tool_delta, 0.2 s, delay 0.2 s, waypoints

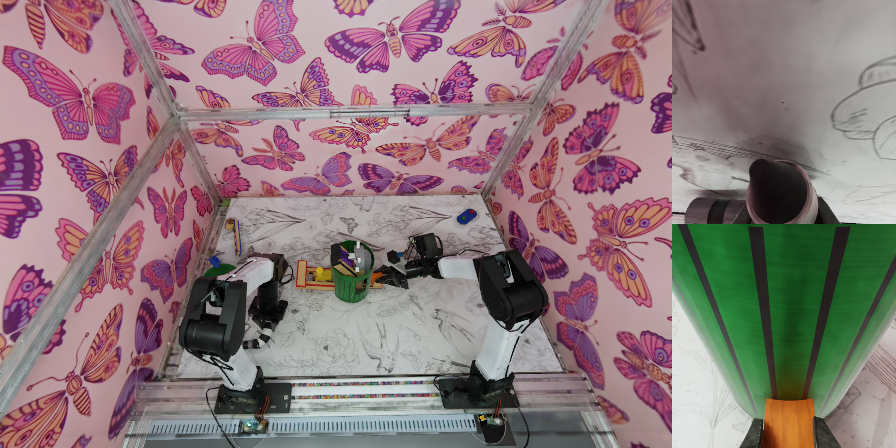R 129 825 437, -93 37 -1, -1 0 100, 28. L -217 864 287, -12 93 -36, 99 7 -15, 31. Camera 888, -1 78 62, 100 1 0

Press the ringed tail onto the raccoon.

R500501498501500499472 L470514430501513500469
